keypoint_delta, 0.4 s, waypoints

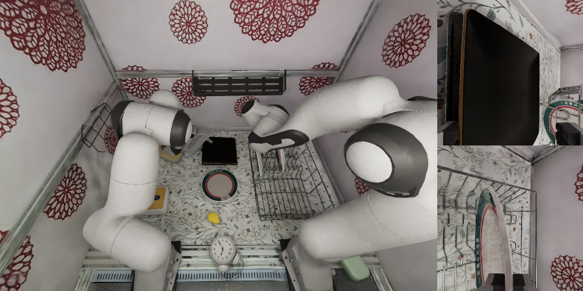R 283 657 562, 63 78 0, 78 -63 1, 4. L -83 827 693, 81 59 0, 59 -81 1, 77. Camera 897, -1 76 64, 100 1 0

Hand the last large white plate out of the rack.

R488455488512490501504495501 L488492499499500500499500500
